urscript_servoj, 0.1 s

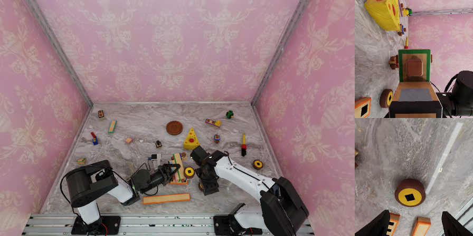R joints 37 76 45 -58 -4 111, 156 -175 55, -2 6 -100, -96 -29 1, 74. L joints -58 105 21 78 1 -87, 217 -49 107, 51 -86 -10, 2 -10 99, 31. Camera -114 -57 872, 64 1 -77, 0 -100 -1
servoj([0.6509, 1.3309, 0.7933, -1.0121, -0.0623, 1.9289]) # right
rq_move(50) # right
servoj([-1.0136, 1.8352, 0.3746, 1.3657, 0.0180, -1.5263]) # left
rq_move(169) # left

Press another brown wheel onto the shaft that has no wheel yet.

servoj([0.6456, 1.3590, 0.8046, -0.9964, -0.0101, 1.9493]) # right
rq_move(49) # right
rq_move(198) # left
